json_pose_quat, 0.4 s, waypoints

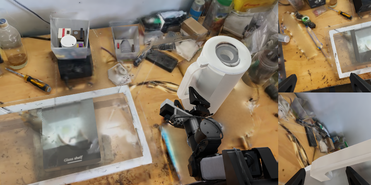R 447 -277 122, 99 11 -10, 14 -47 87, 71. L 276 356 310, 49 2 -87, -1 -100 -3, 92. Camera 8 -26 893, 51 -12 -85, -7 -99 10
{"right": {"position": [0.447, -0.277, 0.122], "rotation": [0.308, 0.617, 0.412, 0.596], "gripper": 0.071}, "left": {"position": [0.276, 0.356, 0.310], "rotation": [0.014, -0.967, 0.008, -0.255], "gripper": 0.092}}

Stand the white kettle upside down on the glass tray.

{"right": {"position": [0.465, -0.273, 0.113], "rotation": [0.302, 0.627, 0.412, 0.588], "gripper": 0.070}}
